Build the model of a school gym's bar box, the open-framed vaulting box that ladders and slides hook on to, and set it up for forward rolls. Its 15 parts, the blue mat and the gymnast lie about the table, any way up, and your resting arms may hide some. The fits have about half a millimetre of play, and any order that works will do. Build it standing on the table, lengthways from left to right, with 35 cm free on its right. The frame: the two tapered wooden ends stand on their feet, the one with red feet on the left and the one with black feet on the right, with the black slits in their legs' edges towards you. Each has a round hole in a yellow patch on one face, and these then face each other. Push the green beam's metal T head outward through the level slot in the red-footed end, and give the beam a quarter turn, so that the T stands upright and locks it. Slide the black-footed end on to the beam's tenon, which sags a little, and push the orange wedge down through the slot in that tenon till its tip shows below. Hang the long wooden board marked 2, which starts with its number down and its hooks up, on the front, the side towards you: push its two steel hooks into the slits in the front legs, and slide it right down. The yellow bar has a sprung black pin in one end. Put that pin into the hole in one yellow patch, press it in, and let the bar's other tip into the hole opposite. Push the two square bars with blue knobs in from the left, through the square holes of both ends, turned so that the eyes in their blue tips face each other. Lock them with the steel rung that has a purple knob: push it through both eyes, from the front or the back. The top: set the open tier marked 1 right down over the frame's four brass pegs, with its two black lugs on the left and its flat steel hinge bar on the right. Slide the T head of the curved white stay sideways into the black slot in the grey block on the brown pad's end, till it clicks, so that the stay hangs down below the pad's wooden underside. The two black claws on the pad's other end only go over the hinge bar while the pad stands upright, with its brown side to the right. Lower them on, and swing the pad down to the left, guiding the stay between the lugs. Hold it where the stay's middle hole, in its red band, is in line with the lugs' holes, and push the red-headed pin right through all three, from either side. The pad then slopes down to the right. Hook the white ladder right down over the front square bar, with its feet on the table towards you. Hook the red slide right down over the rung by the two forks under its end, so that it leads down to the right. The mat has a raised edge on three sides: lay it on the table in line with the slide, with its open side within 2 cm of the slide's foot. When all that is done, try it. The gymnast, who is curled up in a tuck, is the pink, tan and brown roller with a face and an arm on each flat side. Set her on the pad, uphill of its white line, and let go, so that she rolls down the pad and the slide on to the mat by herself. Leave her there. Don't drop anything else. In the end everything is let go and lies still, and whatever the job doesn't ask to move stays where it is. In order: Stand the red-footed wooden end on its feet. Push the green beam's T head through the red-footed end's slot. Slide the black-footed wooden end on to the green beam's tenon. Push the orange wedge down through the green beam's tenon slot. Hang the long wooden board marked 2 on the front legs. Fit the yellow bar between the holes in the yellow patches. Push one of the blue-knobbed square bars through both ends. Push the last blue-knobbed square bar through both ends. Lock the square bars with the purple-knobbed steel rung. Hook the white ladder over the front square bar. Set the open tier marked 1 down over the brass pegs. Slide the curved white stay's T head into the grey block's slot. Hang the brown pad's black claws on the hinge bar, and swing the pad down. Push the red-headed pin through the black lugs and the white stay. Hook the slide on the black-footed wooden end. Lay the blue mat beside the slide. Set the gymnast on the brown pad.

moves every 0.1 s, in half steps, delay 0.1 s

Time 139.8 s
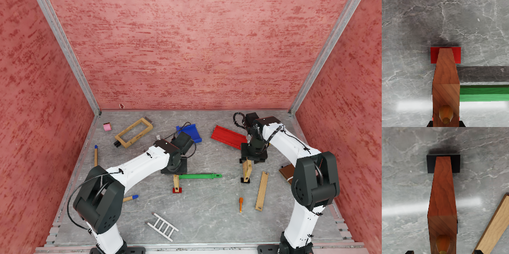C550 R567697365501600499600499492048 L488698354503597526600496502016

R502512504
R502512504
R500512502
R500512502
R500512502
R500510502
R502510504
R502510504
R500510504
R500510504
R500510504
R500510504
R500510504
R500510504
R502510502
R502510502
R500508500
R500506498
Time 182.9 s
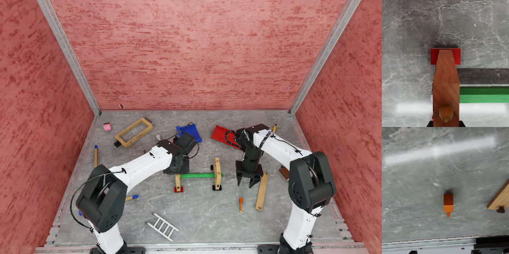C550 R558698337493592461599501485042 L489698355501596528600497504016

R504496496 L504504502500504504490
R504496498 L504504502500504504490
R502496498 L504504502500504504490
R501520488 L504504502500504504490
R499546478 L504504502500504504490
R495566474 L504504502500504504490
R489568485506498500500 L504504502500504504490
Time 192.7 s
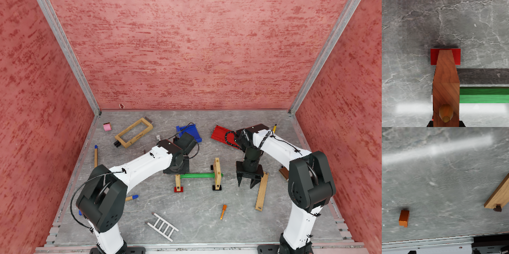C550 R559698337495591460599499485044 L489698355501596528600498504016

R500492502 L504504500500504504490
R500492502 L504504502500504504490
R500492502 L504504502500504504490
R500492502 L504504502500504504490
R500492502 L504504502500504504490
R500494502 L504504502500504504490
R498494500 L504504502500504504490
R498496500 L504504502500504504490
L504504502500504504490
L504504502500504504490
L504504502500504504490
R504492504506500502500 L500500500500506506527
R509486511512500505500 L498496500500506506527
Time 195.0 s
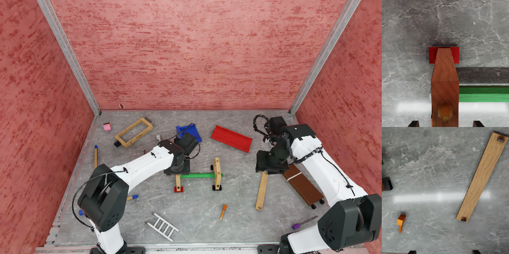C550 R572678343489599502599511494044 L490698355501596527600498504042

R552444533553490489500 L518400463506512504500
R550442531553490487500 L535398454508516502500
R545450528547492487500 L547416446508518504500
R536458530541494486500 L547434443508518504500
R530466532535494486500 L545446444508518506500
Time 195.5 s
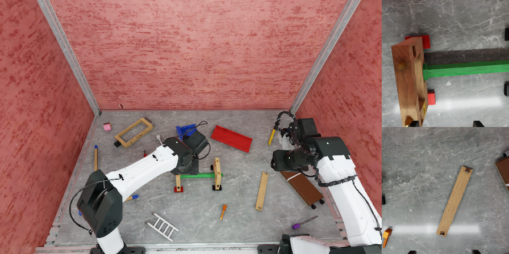C550 R583665343493595531600507500044 L499686349505596529600495497042

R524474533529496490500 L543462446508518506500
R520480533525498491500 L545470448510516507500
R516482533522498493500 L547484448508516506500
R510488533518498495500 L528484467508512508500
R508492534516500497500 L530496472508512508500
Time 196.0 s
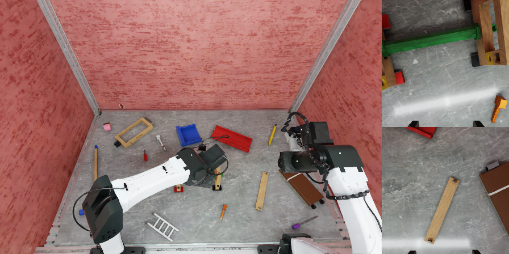C550 R588659342498590543600501503044 L514684336511595529598494484042

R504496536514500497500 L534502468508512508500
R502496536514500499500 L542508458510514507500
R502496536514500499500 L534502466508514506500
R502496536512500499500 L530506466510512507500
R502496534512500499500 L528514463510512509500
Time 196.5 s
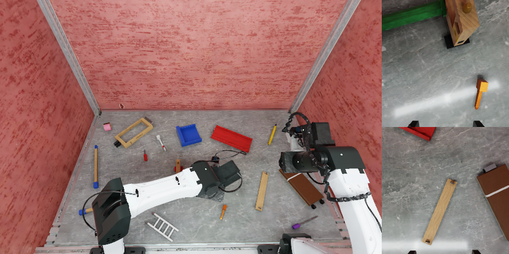C550 R588659343499590544600499504044 L523687326513595529597494476042

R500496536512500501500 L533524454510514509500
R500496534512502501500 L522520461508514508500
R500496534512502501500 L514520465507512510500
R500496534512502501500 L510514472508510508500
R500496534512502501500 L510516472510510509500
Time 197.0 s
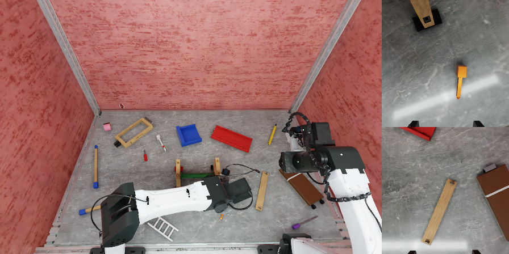C550 R588659343499590544600499504044 L531692317515595529595494469042

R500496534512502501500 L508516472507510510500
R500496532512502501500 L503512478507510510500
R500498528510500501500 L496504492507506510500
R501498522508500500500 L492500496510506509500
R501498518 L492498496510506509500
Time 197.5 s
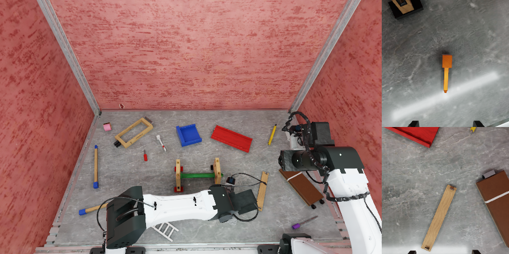C550 R588659345499588547600499504044 L534696312516595528594494465042

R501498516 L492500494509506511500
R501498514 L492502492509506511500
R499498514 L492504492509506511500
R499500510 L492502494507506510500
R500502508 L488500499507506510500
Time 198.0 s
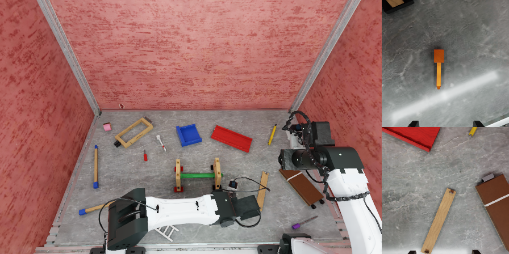C550 R588658346499587549600499504044 L536697309517594528593494464042

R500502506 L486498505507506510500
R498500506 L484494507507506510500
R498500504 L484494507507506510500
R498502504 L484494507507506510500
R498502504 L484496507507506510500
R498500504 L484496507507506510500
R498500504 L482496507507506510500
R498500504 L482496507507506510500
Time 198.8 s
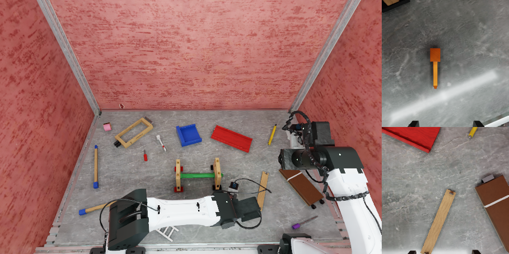C550 R589658346499587549600499503044 L537698308517594528593494464042

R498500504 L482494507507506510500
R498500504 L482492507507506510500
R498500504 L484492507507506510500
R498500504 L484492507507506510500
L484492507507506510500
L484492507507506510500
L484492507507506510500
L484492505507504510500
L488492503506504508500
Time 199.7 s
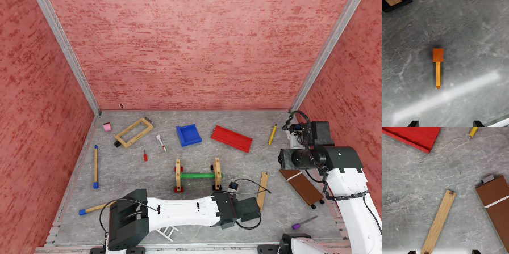C550 R589659347499587549600499503044 L536698308516594529593496463042

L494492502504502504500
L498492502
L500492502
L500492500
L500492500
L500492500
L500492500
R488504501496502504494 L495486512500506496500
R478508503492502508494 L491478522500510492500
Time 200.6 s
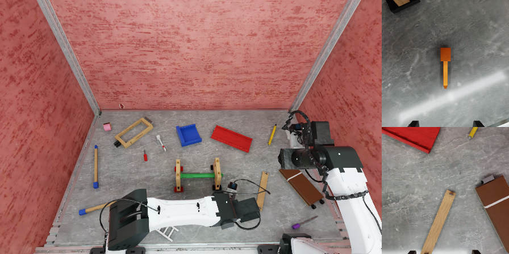C550 R589659347499587549600499503044 L534698309513594530593499463042

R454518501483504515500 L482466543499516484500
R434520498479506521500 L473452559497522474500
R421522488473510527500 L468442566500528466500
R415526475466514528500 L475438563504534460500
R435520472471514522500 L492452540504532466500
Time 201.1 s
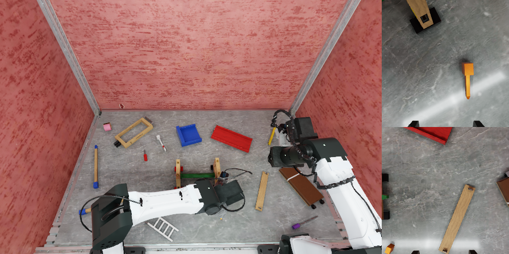C550 R579664349492592539600508502039 L526694319522593530589493455042

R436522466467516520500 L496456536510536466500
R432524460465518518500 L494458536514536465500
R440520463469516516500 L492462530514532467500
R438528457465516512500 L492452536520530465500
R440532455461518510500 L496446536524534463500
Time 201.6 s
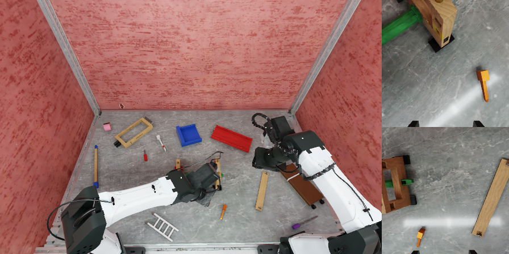C550 R565669345485596524598518493039 L519690327538588529580485442042

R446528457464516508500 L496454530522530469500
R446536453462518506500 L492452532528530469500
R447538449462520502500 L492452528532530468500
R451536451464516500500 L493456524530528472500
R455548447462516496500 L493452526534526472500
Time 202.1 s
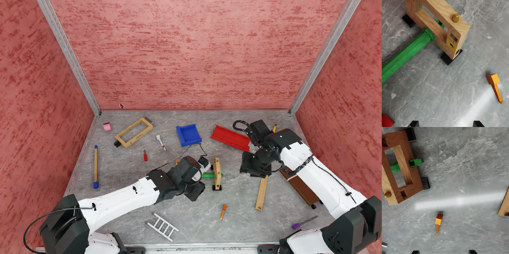C550 R554677340482598507596519481039 L511687333550580534571485431042

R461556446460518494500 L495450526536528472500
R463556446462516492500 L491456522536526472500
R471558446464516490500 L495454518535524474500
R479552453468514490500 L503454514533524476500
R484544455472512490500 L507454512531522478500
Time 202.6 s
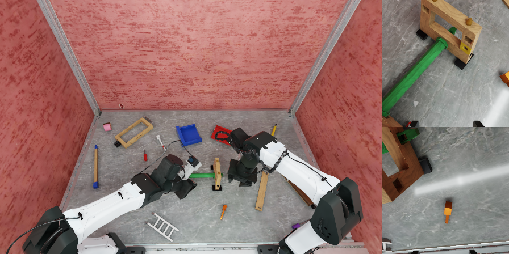C550 R545687334485598490595511471039 L505686336559571539563491423042

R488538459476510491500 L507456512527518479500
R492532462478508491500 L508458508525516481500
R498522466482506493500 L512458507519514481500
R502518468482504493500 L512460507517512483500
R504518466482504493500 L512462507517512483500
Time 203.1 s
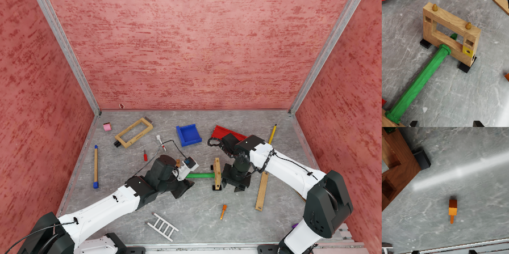C550 R541692332487598484594507466039 L503685338563566541558496418042

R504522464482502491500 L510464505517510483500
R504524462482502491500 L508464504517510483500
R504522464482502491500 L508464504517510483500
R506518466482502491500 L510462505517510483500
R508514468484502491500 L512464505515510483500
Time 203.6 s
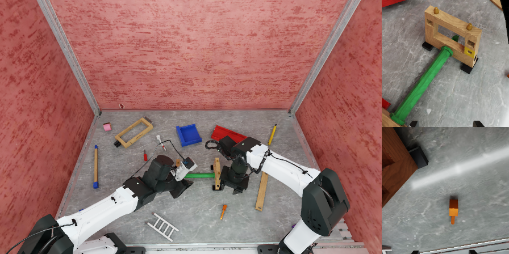C550 R540695330488597481593505464039 L502685338564564543556499417042

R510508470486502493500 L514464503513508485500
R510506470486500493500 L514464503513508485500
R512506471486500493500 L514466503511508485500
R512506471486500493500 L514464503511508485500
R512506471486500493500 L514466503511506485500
